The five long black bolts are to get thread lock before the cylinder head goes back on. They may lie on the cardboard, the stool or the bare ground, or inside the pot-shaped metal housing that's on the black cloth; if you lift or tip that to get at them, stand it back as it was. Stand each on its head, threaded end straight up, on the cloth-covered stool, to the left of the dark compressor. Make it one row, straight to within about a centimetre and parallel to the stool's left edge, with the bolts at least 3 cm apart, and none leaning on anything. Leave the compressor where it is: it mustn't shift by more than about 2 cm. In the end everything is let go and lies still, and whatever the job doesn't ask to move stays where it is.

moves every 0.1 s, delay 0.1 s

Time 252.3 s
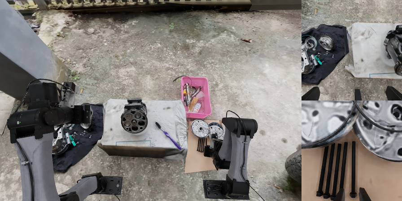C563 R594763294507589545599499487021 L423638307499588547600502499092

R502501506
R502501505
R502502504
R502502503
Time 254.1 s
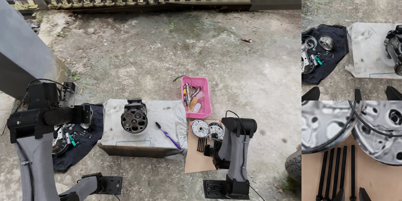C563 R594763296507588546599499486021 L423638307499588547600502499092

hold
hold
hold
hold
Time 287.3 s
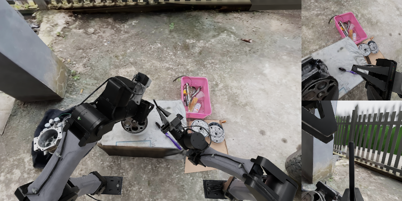C563 R503637314438473573578483560007 L495622309553570548580477445040

L517515515496501502500
L515516514496500503500
L515511514497500502500
L513510512
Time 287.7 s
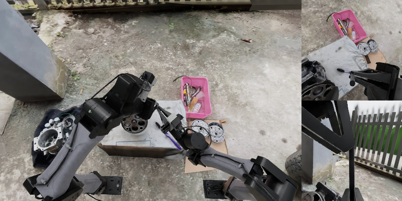C563 R504637314438472573578483560007 L500626313552573545580477445040

L510512510498500502500
L508513509497500502500
L508513510497500502500
L507511509
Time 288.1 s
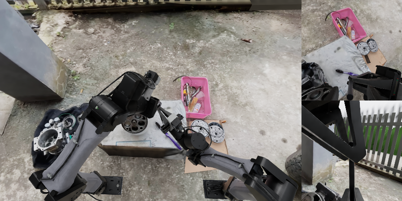C563 R504637314438472573578483560007 L501628314552574543580476445040

L505508507
L503504505500500501500
L501502505
L501502505
L501503505
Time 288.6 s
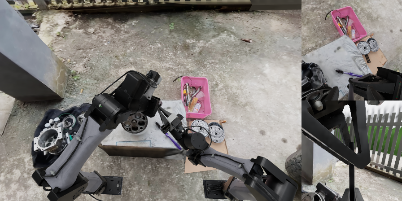C563 R504637314438472573578483560007 L502629315551575543580476445040

L501504505
L501504505
L501505505
L501504505
L501504505
L501505505
L501505505
L501505505
L501505505
L501505505
L501505505
L501505505
L501505505
L501504504
L501502503
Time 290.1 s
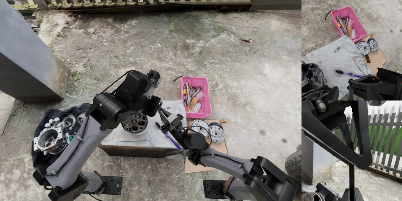C563 R504637314438472573578483560007 L503629315551575542580477445040

hold
hold
hold
hold
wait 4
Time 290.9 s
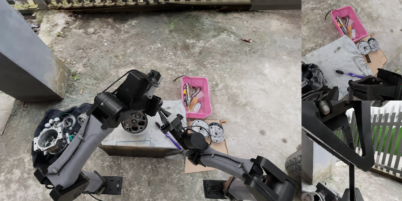C563 R503637314438472573578483560007 L503630315551575542580477445040

L499500500501501501460
L499500501502502502460
L499500500502502501481
L500500500501502501494
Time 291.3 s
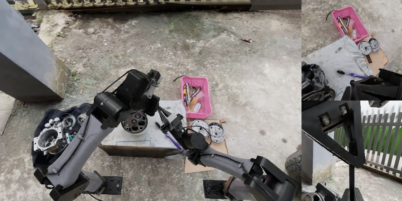C563 R504637314438471573578483560007 L502630316550575543580478445007

L500500499501502501494
L500500499501502501494
R500501500500500500522
R500501500500500500522
R500501500500500500517
hold
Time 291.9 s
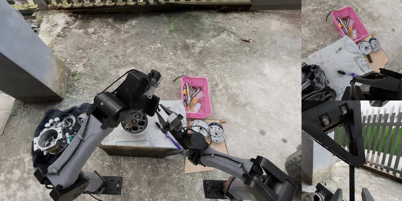C563 R504637314438471573578483560028 L502629316550575543580479443007

hold
hold
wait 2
R503502497
R506503494499499499500
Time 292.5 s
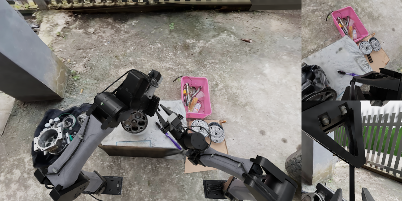C563 R503637314438471573578483560028 L502629316550575543579480443007

R517509485498499498500 L497498501500499499494
R527516477497499497500 L494496502500497498494
R540526480494502496500 L480490507502494497494
R547530488493505496500 L466485512505490497494
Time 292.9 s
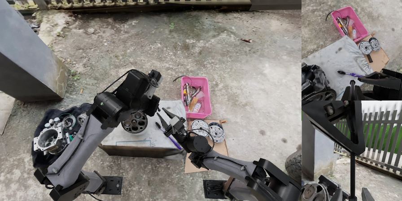C563 R509642309436475573577482561028 L502629316550575543580479443007

R553542506489510495500 L445484516510485497494
R558553519485514495500 L432483514514482497494
R559559524483516495500 L423486514517480499494
R559562523481517496500 L422486518520479500494
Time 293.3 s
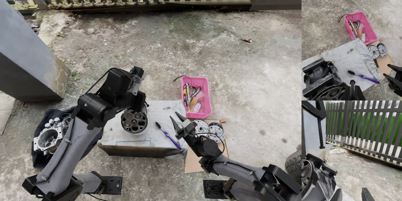C563 R523653313444485582583483553028 L486629321545572553587479455007

R558566521479517496495 L423496521519478503494
R558571519478518496495 L423504523518477505494
R559573515477519497495 L426514525514478508494
R559573511476519498500 L429521525512478509494
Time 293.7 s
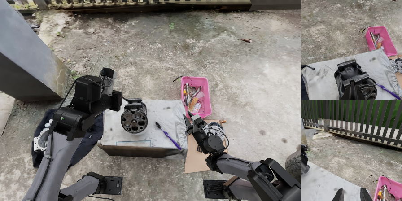C563 R544675322463507593592488538023 L459632326527565571596486477007

R560569507476520499500 L437532525507481510494
R561567504477520500500 L443542523503483510494
R559571497475521501500 L453550522498487509494
R558576492474521501500 L461559523493490508494
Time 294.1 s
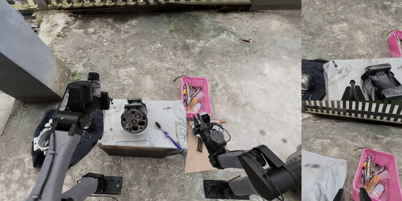C563 R563695327482529594598494520022 L442646332509567573600493494007

R555575485474521503500 L471569524488492507494
R555574481474522503500 L478576522484494506494
R551571475475522504494 L483573516486496505494
R547569471475522505494 L485568512489497504494
